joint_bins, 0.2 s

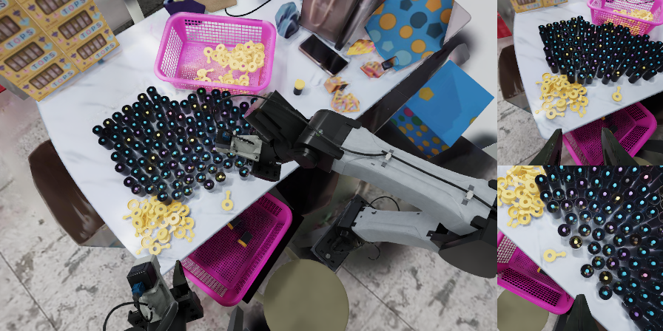R joints 8 72 61 -51 -12 -23, 292 -149 174, 41 27 -87, 56 -83 0, 0. L joints -18 44 45 -38 10 5, 242 119 230, 69 -41 -59, -49 -87 4, 39. Camera 156 -1 762, 21 -23 -95, -73 -69 1

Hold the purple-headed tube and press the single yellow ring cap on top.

144 147 110 163 121 115 0 96 127 86 189 120 124 105
